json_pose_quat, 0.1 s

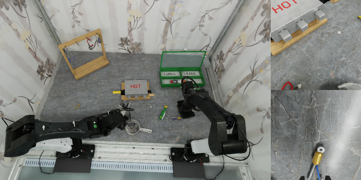R 215 -278 57, 2 0 -100, -97 -25 -2, 22. L 185 45 112, 67 -46 -58, -58 -82 -2, 39. Camera -149 -6 903, 53 0 -85, 3 -100 1
{"right": {"position": [0.215, -0.278, 0.057], "rotation": [0.008, -0.791, 0.612, -0.007], "gripper": 0.022}, "left": {"position": [0.185, 0.045, 0.112], "rotation": [0.132, 0.846, -0.271, 0.440], "gripper": 0.039}}

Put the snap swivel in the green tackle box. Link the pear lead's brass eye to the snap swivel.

{"right": {"position": [0.212, -0.278, 0.059], "rotation": [-0.002, -0.909, 0.417, -0.002]}, "left": {"position": [0.228, 0.064, 0.120], "rotation": [0.076, 0.844, -0.227, 0.480]}}
